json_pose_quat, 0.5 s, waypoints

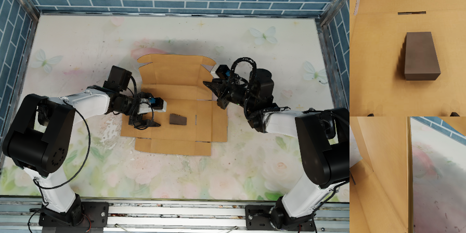R 407 -92 88, 52 79 -32, 84 -54 5, 2. L 316 69 17, -1 -76 -65, -100 4 -3, 63. Camera 0 9 839, 36 0 -93, 2 -100 0
{"right": {"position": [0.407, -0.092, 0.088], "rotation": [0.262, -0.705, -0.404, -0.520], "gripper": 0.002}, "left": {"position": [0.316, 0.069, 0.017], "rotation": [0.292, 0.626, -0.659, 0.298], "gripper": 0.063}}

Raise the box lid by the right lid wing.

{"right": {"position": [0.419, -0.092, 0.078], "rotation": [0.338, -0.788, -0.346, -0.382], "gripper": 0.000}, "left": {"position": [0.307, 0.072, 0.001], "rotation": [0.302, 0.633, -0.655, 0.281], "gripper": 0.062}}
